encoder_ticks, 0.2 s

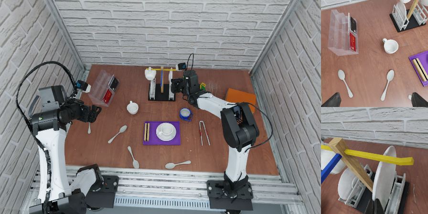R joints 26 112 76 11 -6 13, 507 -38 173, 76 48 -44, 41 -88 -25, 4. L joints 18 55 69 -63 24 27, 251 312 290, 68 -21 -70, -30 -95 -1, 84. Camera -150 -5 932, 54 3 -84, 4 -100 -1
2348,3322,2914,2169,1985,2200,4,2254,2673,2831,1326,2320,2352,84

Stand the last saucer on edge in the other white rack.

2352,3320,2904,2176,1999,2205,0,2254,2673,2831,1326,2320,2352,84
